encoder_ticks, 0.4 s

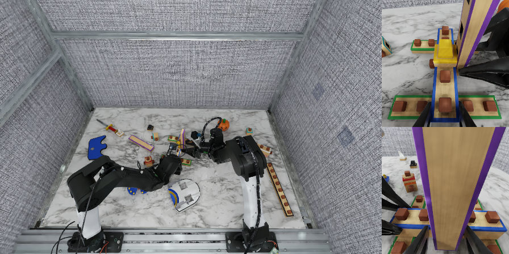R joints 16 127 61 44 -60 -22, 419 -33 55, 20 96 -20, 98 -20 2, 45. L joints -50 109 49 22 -30 -22, 354 13 44, 82 -19 -54, -23 -97 0, 32. Camera -128 -60 869, 64 -1 -77, 0 -100 1
2229,3495,2738,2543,1364,1797,45,1483,3285,2601,2297,1702,1800,32

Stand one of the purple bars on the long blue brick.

2212,3477,2723,2512,1353,1788,45,1470,3261,2588,2280,1701,1789,45
